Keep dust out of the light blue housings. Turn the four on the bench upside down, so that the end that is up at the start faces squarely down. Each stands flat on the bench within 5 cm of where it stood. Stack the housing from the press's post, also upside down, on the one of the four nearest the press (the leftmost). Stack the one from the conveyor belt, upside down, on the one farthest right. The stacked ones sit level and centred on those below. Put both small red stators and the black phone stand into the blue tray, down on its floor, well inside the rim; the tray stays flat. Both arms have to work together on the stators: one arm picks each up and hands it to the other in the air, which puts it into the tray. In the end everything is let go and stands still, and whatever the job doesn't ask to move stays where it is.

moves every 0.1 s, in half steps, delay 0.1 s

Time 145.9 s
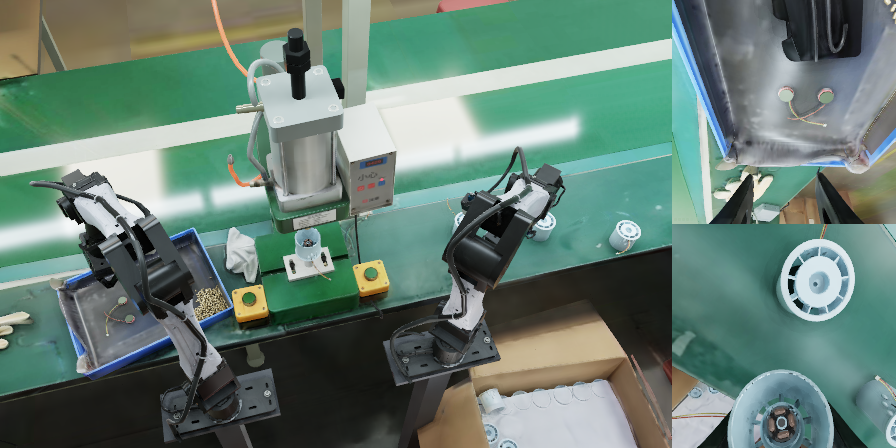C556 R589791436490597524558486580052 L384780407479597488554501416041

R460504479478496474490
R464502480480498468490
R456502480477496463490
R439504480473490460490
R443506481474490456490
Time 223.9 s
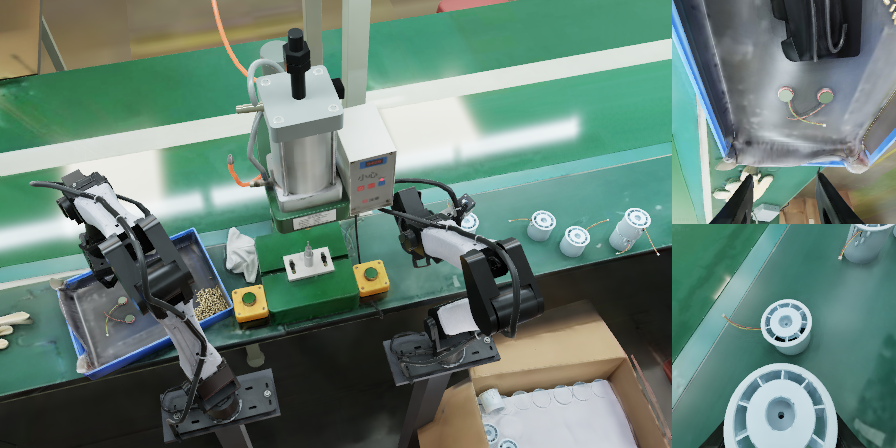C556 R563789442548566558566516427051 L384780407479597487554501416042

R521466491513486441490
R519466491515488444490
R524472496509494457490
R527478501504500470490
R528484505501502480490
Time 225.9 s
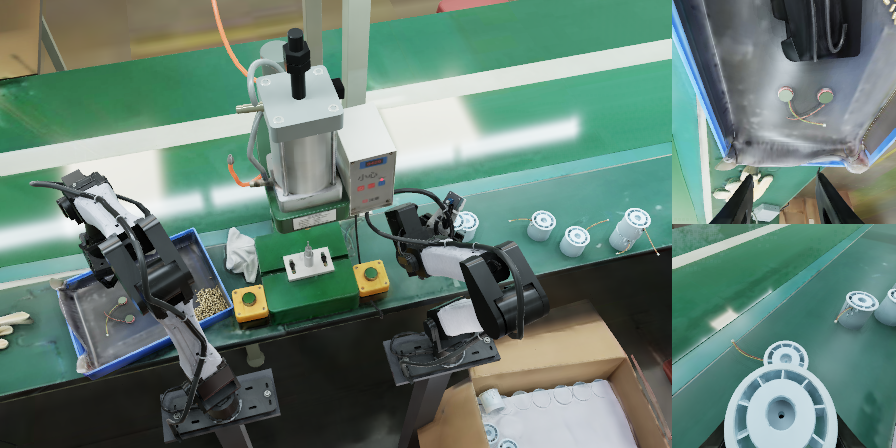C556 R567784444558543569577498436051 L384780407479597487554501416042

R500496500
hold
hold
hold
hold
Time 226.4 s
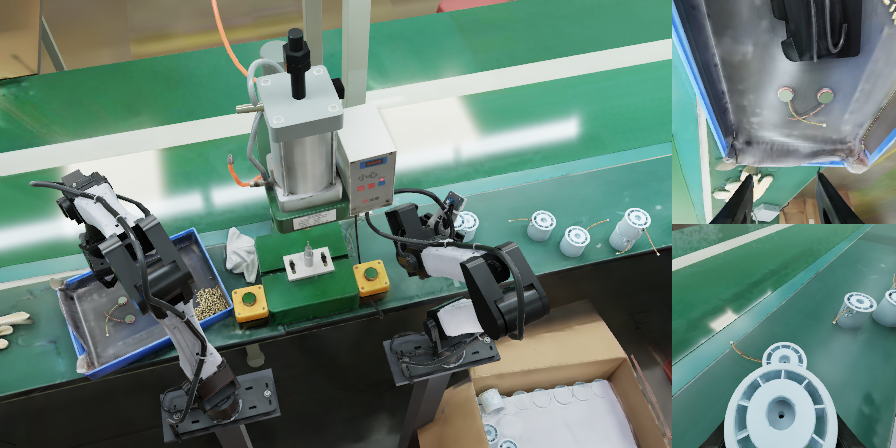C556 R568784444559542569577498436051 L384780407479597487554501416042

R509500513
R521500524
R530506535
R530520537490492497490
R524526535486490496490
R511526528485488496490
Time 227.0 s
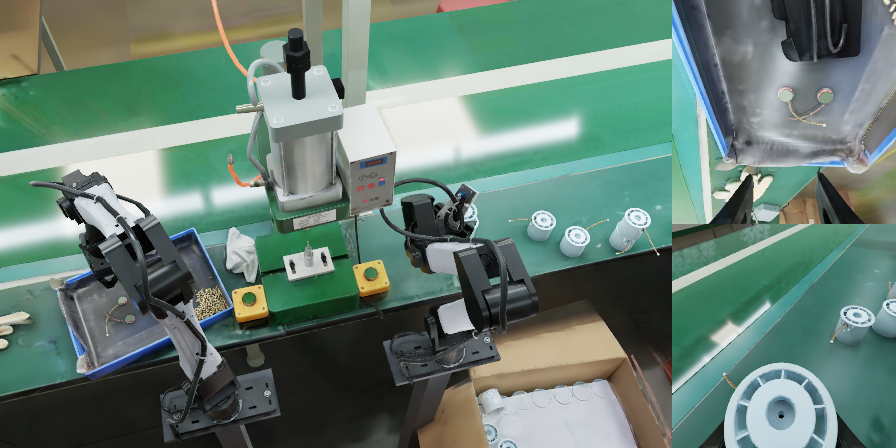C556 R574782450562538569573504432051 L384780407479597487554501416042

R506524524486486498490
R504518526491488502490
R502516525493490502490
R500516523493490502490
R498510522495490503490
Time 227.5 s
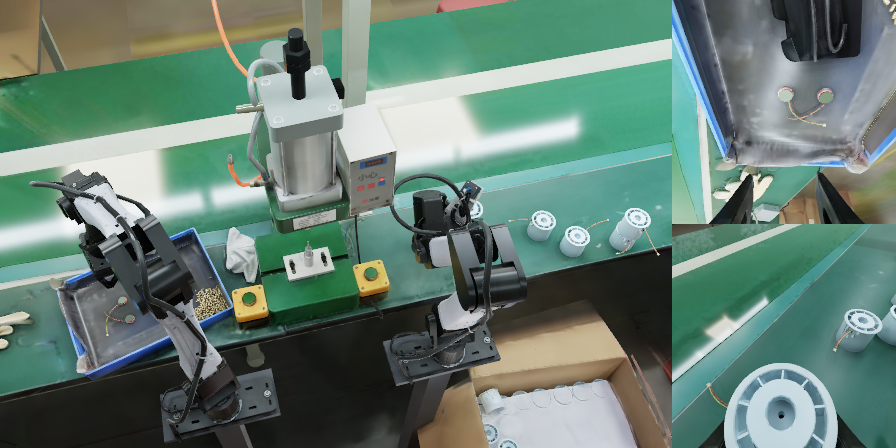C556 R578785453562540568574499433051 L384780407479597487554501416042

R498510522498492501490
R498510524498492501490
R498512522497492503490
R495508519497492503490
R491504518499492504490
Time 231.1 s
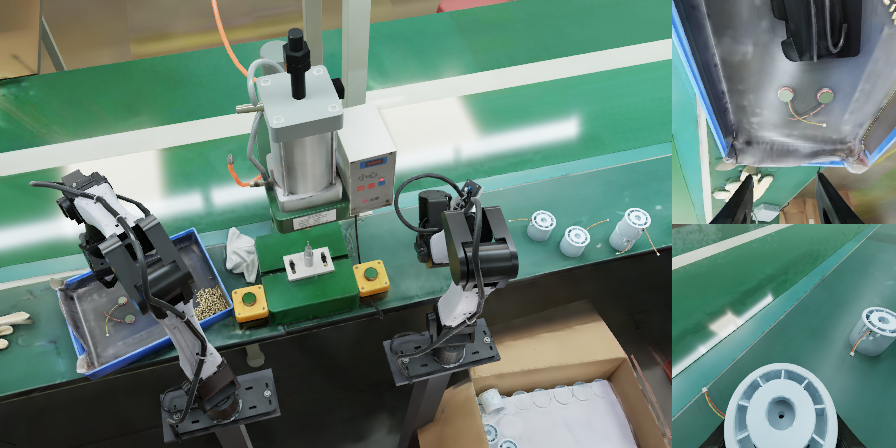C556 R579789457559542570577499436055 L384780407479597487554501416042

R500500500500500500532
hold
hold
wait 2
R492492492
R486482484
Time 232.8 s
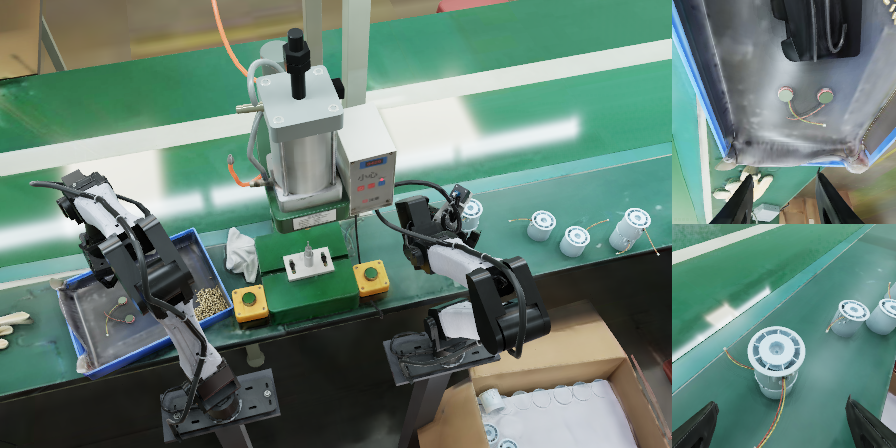C556 R571781444558545568577494437091 L384780407479597487554501416042

R496468509512504501500
R494468509512502501500
R496474507510502501500
R499486504
R499494502
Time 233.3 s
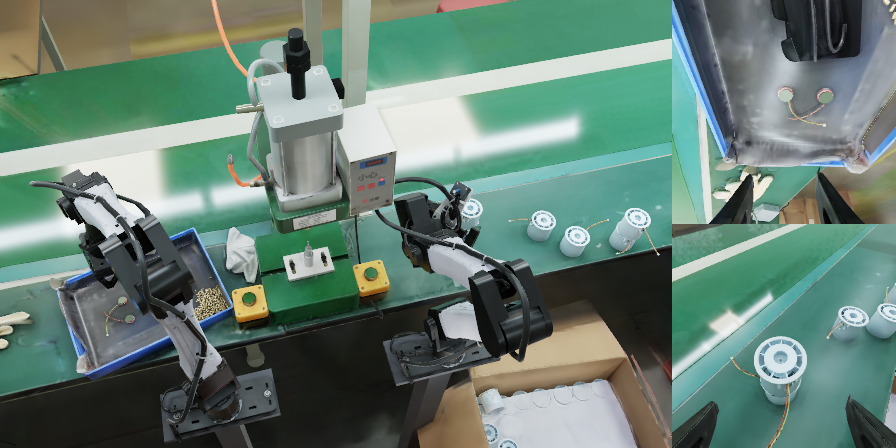C556 R570777445559542569577498436091 L384780407479597487554501416042

R499496502
hold
hold
hold
hold
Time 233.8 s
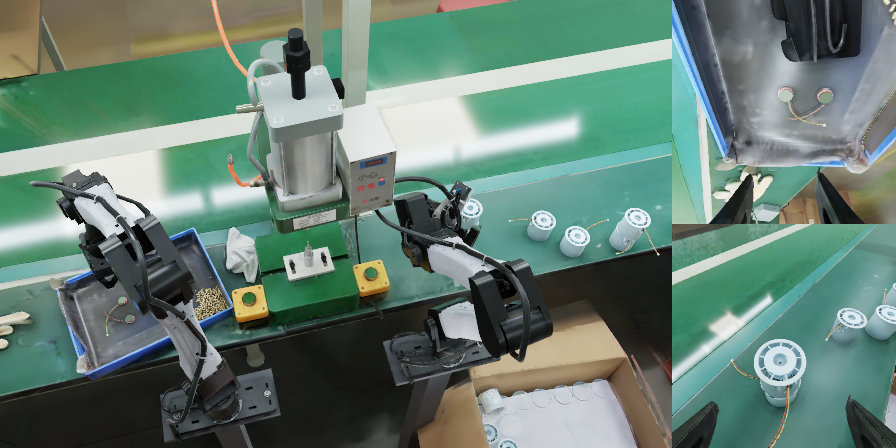C556 R570777445559541569576498435091 L384780407479597487554501416042

hold
hold
hold
hold
hold
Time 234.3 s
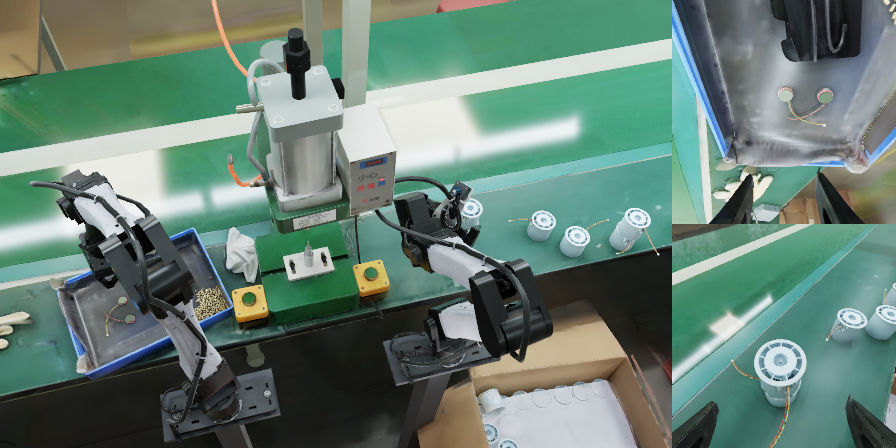C556 R570777445559541569576499435091 L384780407479597487554501416042

hold
hold
hold
hold
hold
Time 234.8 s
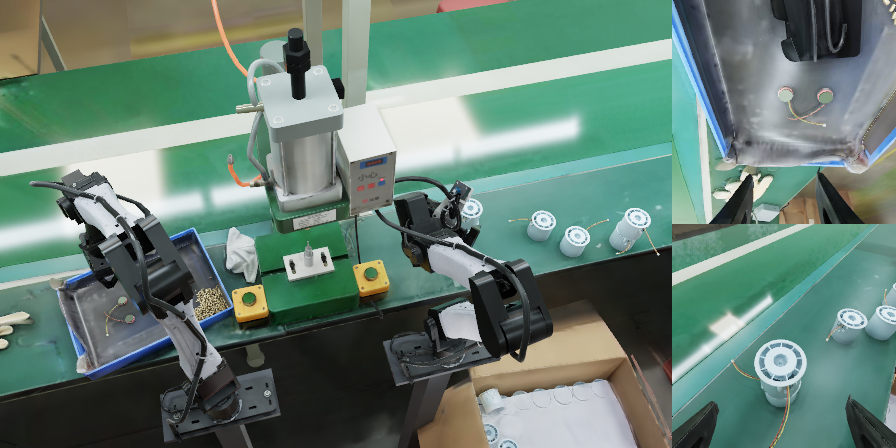C556 R570777445559541569576498435091 L384780407479597487554501416042

done
